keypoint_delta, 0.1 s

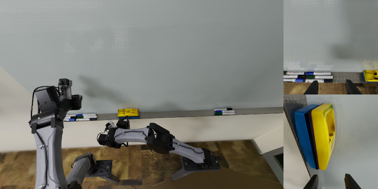R -100 731 385, 22 26 94, -5 -96 27, 41. L -342 502 391, -4 55 83, 100 -1 5, 41. Camera 811, 0 77 63, 100 0 0

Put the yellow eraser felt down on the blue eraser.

done
